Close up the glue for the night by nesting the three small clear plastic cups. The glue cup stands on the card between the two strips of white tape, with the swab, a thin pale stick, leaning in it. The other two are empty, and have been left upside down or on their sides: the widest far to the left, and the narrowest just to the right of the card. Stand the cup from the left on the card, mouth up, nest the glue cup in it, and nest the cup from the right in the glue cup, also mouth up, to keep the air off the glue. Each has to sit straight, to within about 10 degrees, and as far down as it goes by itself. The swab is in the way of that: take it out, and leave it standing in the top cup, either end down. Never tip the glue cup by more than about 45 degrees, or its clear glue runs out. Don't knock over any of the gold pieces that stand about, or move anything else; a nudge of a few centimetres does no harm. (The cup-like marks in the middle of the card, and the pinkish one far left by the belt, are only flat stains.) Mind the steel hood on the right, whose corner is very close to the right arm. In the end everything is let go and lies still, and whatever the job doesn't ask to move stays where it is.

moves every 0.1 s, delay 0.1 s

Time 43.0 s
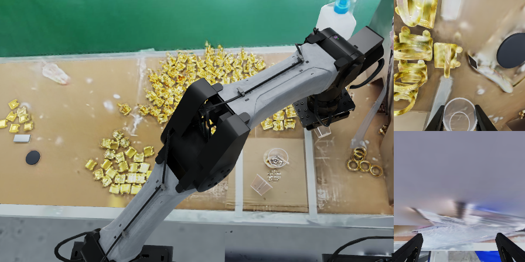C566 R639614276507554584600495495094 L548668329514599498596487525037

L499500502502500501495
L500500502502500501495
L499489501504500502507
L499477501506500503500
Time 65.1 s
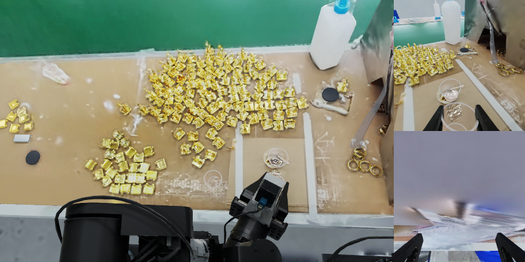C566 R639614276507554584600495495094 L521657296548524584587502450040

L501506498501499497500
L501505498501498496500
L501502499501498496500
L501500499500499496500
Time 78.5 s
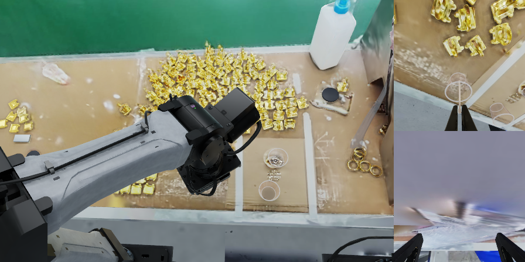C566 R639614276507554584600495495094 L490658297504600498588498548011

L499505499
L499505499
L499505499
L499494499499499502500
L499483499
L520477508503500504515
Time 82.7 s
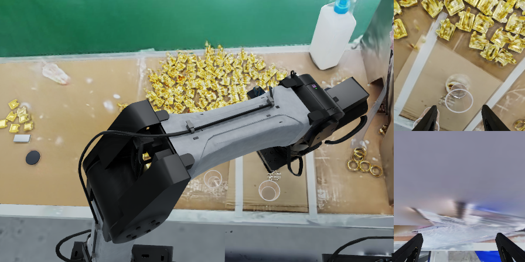C566 R639614276507554584600495495094 L523659310493599515589499545057

L500519498
L501516500
L501512501
L502507501
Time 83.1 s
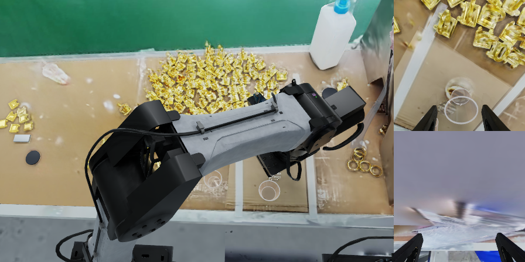C566 R639614276507554584600495495094 L523664310492599515589500545057

L500504500
L500503500
L499503499
L499503499
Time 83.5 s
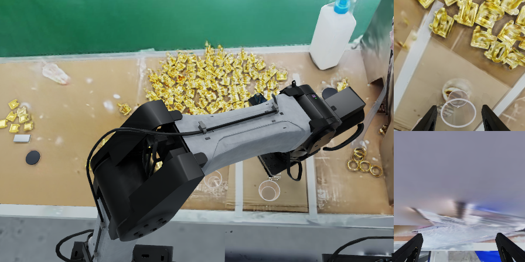C566 R639614276507554584600495495094 L523665310493599516589499545057

L498503499
L498503499
L498503499
L498502499
L498502499
L499502499
L498502499
L498502499
L498502499
L498502499
L498502499
L499502499
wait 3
L500500500500500500495
L500500500500500500495
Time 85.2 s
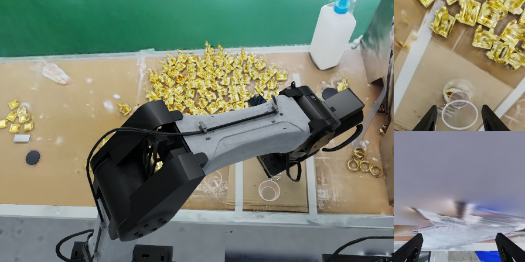C566 R639614276507554584600495495094 L523665310493599515589500545056

L500500500500500500494
L500500500500500500494
L500500500500500500494
L500500500500500500494
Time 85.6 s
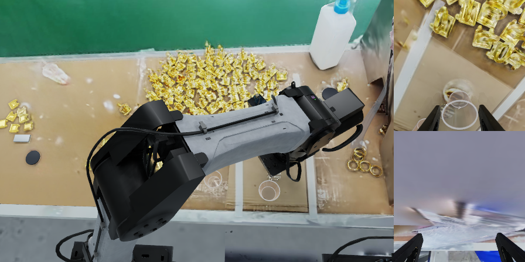C566 R639614276507554584600495495094 L523665310493599515589500545048

L500500500500500500494
L500500500500500500494
L500500500500500500494
L500500500500500500494
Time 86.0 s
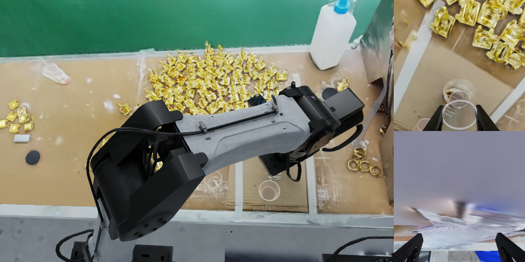C566 R639614276507554584600495495094 L523665310493599515589500545041

L500500500500500500495
L500500500500500500495
L500489499500499500507
L499477499
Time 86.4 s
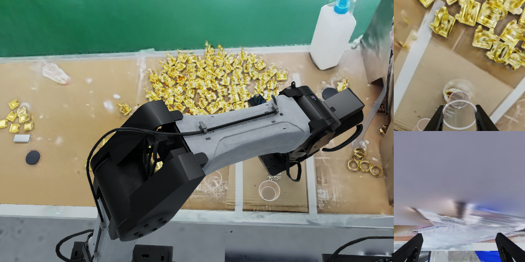C566 R639614276507554584600495495094 L523665310493599515589500545040

L496460490500497499500
L494445483501497498500
L488450467501499497500
L483458455502501496500
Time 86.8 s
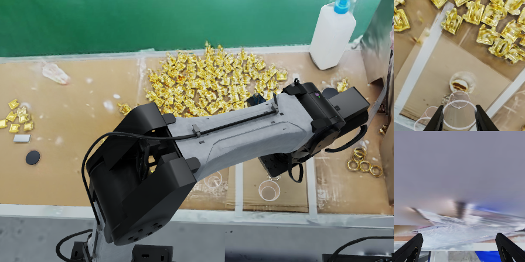C566 R639614276507554584600495495094 L522657306492599515589500546040

L481479457501501497500
L482498464500500498500
L490507483
L498508495501498497500
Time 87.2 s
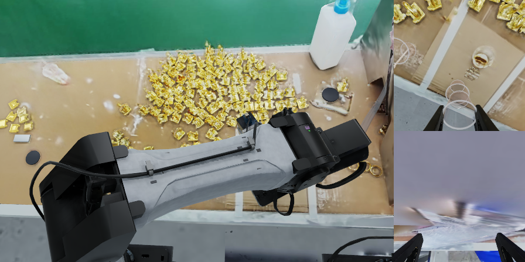C566 R639614276507554584600495495094 L516654293492598515590500544040

L505499502502498495500
L507494503502499494500
L504494502501499496500
L502493501501499497500
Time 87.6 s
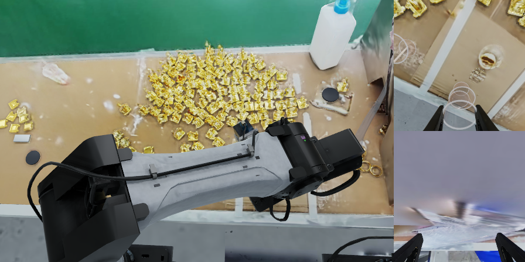C566 R639614276507554584600495495094 L516657293493599516589499545040

L502492501501499497500
L502492500
L502492500
L502493500
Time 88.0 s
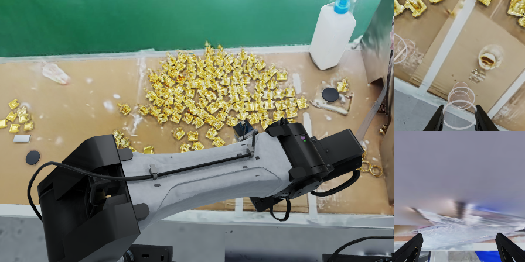C566 R639614276507554584600495495094 L516657293493599516589499546040

L502492501
L501492501
L501492500
L501492500
L501493500
L501492500
L501492500
L501492500
L501492500
L501492500
L501493500
L501493500
L501495500
L500498500
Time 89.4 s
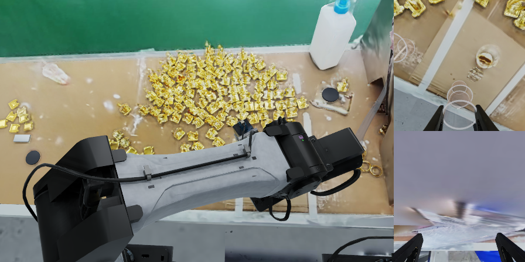C566 R639614276507554584600495495094 L516656293495599516589497546040

L500498500
L500498500
L500498500
L501501499
L502505498
L502505498
L502503499
L502502500
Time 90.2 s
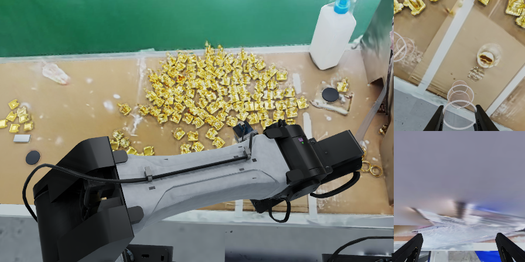C566 R639614276507554584600495495094 L516657292495599517589497546040

L502501501
L501501500
L501501500
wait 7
L501504500
L501506500499501501500
L501508500
L500510499498501503500
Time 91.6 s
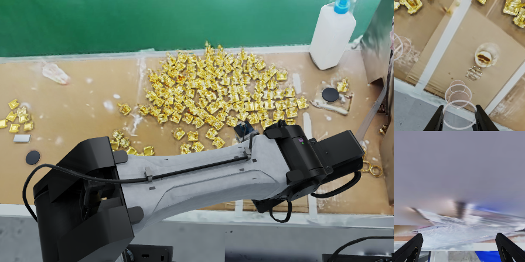C566 R639614276507554584600495495094 L517657293496598517589495546040

L500512499498500503500
L500514499498500504500
L501512499498501503500
L501511500498501503500
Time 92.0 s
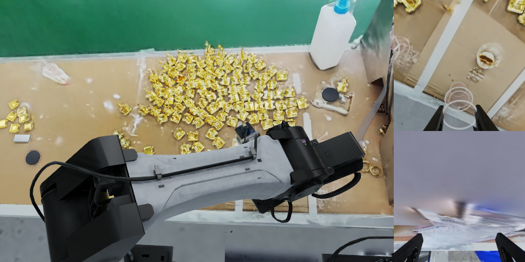C566 R639614276507554584600495495094 L517659293494599516589498546040

L501508500
L501506500
L501505500
L502504500
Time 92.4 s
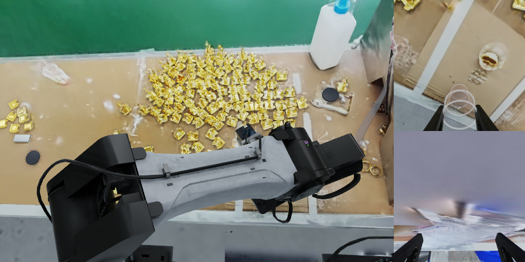C566 R639614276507554584600495495094 L517661293493598516589499546040

L502503500
L502502500
L501503500
L501502500
L501502500
L501502500
L501502500
L501502500
L501502500
hold
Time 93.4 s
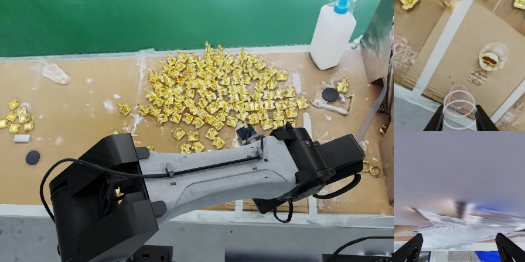C566 R639614276507554584600495495094 L517661293492598516589500546040

hold
hold
hold
L500501499500500499518
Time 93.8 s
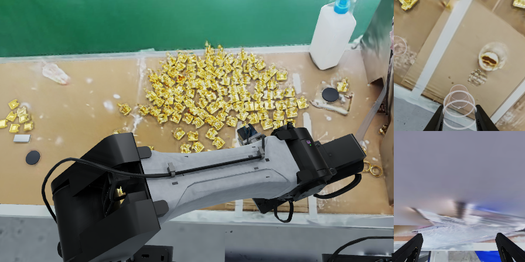C566 R639614276507554584600495495094 L517661293492598515589500545040

L500501499500500499518
L500501500500500500512
hold
hold
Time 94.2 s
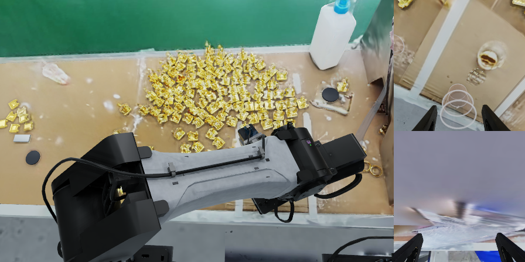C566 R639614276507554584600495495094 L518662293493599515589500545057

hold
L498489500
L498479500
L481470503501502500500
L464464506
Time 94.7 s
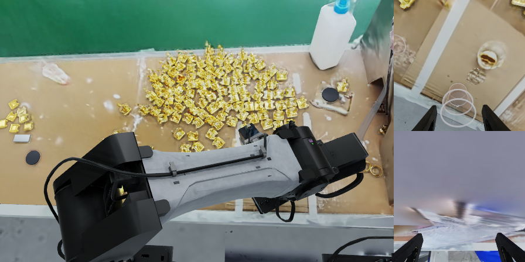C566 R639614276507554584600495495094 L518659293492599515590500544057

L444470508
L432479511501499500500
L434494510500498501500
L442502508500499502500
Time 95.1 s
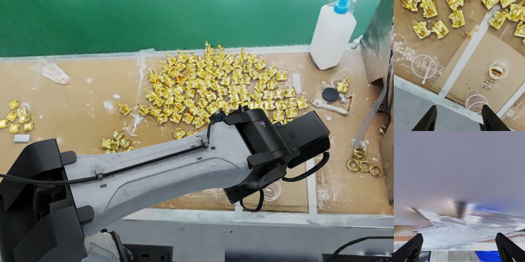C566 R639614276507554584600495495094 L503652296494599515589499546057

L461509506
L475514505
L489514504502503498500
L497511504503503497500
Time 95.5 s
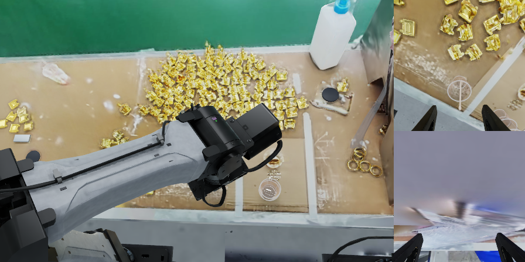C566 R639614276507554584600495495094 L489656298489599513588503547057

L502504505504502496500
L502500504503501496500
L500498503503500497500
L499498502502500498500
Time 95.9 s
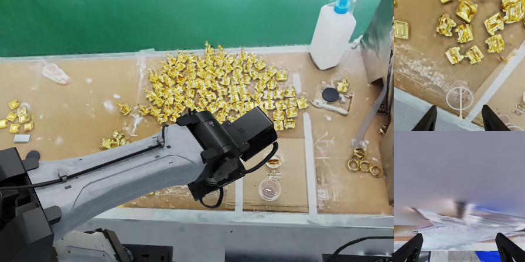C566 R639614276507554584600495495094 L489659299491599514590501544057

L498498501
L498498501
L497498501
L497498501
L497498501
L497498501
L497498501
L498497501
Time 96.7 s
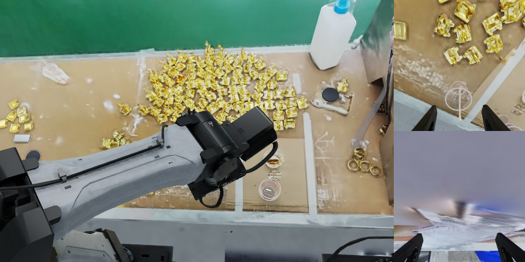C566 R639614276507554584600495495094 L489659299492599514590501544057

L499497501
hold
hold
hold
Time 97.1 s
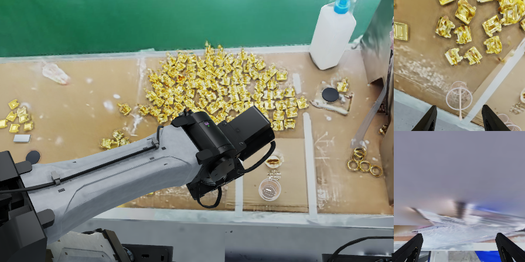C566 R639614276507554584600495495094 L489659299493599515590500545057

L500506500
L500511501
L500515501
L501516502
L502515502
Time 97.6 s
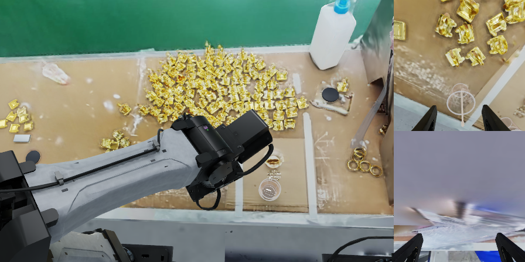C566 R639614276507554584600495495094 L488661299493599515590499545057

L502514502
L501510502
L501507501
L500506501
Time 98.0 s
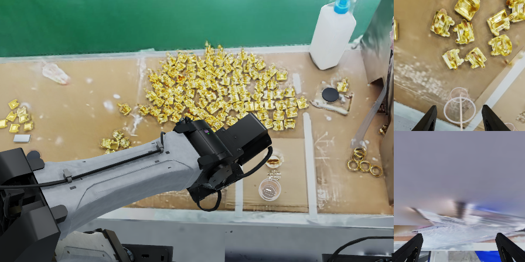C566 R639614276507554584600495495094 L489663299494599516589498545057

L499505500
L499506500
L498506499
L498505499
L498506499
L498505499
L498505499
L498505499
L498505499
L498505499
L498505499
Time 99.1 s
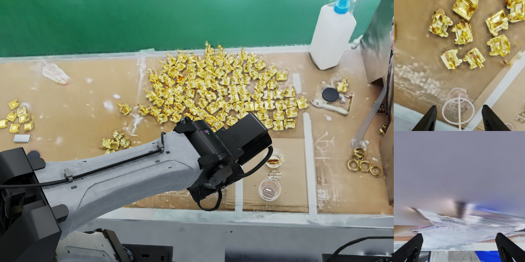C566 R639614276507554584600495495094 L489664299495599516589498545057

L499503500
hold
hold
hold
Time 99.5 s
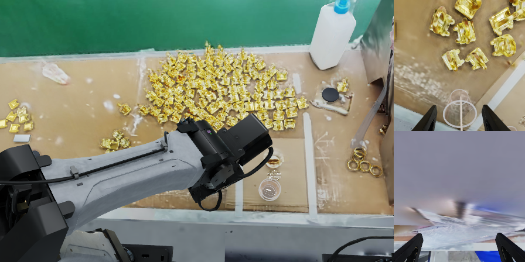C566 R639614276507554584600495495094 L489665299493599515589499545057

L500500500500500500495
L500500500500500500495
L500500501500500500494
L500500501500500500494
L500500500500500500494
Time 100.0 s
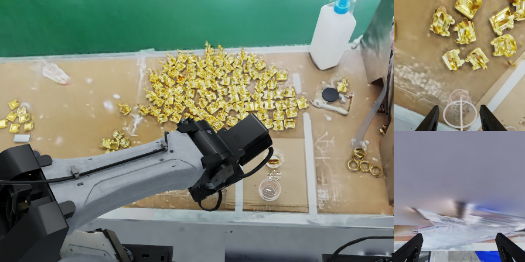C566 R639614276507554584600495495094 L489665299493599515589499545050

L500500500500500500494
L500500500500500500494
L500500500500500500494
L500500500500500500494
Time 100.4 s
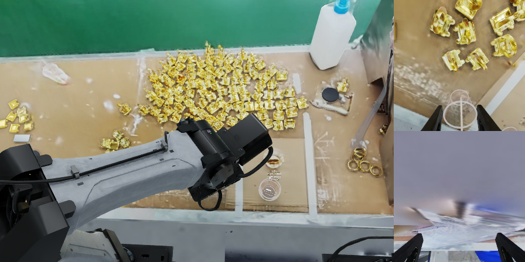C566 R639614276507554584600495495094 L489665299493599515589499545042

L500500500500500500494
L500500500500500500494
L500500500500500500494
L500500500500500500495
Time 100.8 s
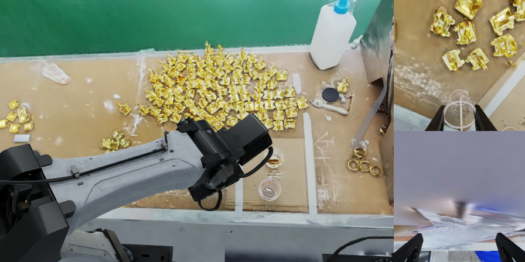C566 R639614276507554584600495495094 L489665299493599515589499545037

L500500500500500500495
L500490500501499500507
L500480500501497500500
L504463499501496499500
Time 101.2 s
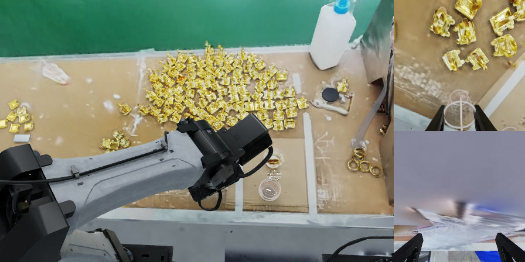C566 R639614276507554584600495495094 L489665299493599515589500545037

L509448499501494498500
L521444495502496497500
L528449489501498498500
L536466483499501500500
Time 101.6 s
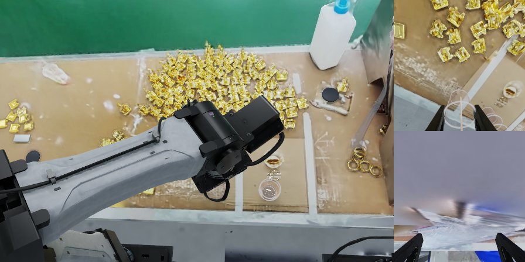C566 R639614276507554584600495495094 L494651300496598517588496547037

L541481482499502502500
L542495483498501503500
L542498484499501502500
L533502489500498500500
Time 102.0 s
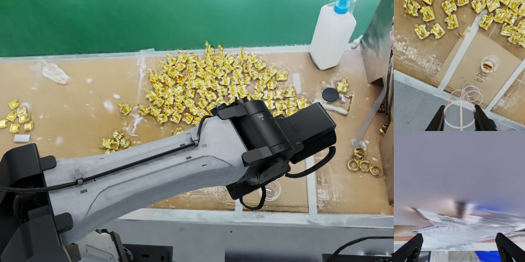C566 R639614276507554584600495495094 L509646295497599516590496542037

L525507492500496499500
L513510495500496499500
L509511498501496498500
L507505499501497497500
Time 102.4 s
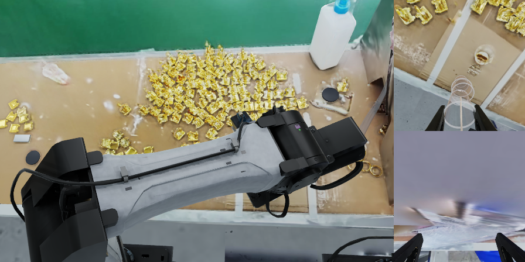C566 R639614276507554584600495495094 L515649293495599516590497544037

L505503498
L504501497
L503500497
L502500497
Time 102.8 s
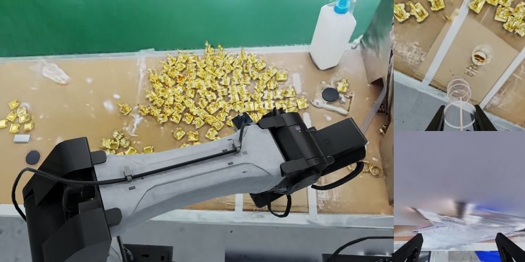C566 R639614276507554584600495495094 L516650293497599516589495545037

L502500497
L502501497
L502501496
L502501497
L501500496
L501500496
L501501496
L501500496
L501501496
L501501496
L501500496
L501500496
L501500496
L501500496
L501500496
L501500497
L501500498
hold
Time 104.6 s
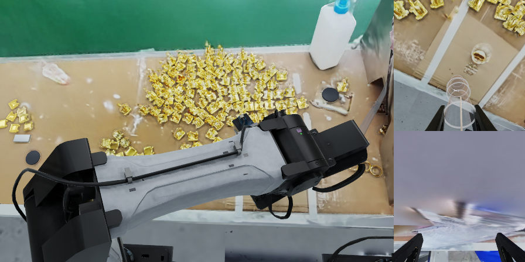C566 R639614276507554584600495495094 L517650293497599516589495545037

hold
L500504499
L500508499
L500508499
L501506499
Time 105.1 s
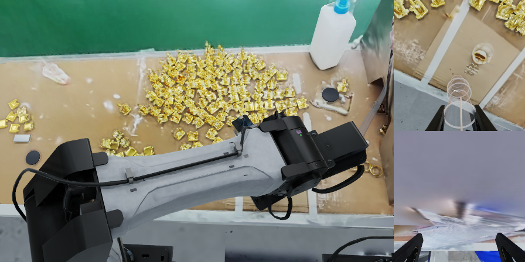C566 R639614276507554584600495495094 L516651293497599516589495546037

L502503500
L502502500
L501502500
L501502500
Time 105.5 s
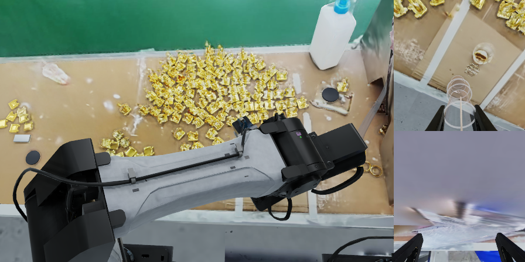C566 R639614276507554584600495495094 L517652293497599516589495546037

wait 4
L501504500500500501500
L501506500
L501508500500500502500
L501508500500500502500
L500509500499500502500
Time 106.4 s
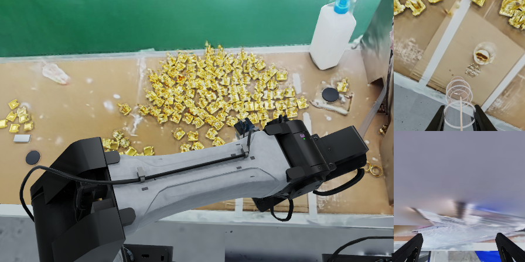C566 R639614276507554584600495495094 L517654292496599516589496546037

L500508501500500502500
L500508501500500502500
L500508501
L500506501
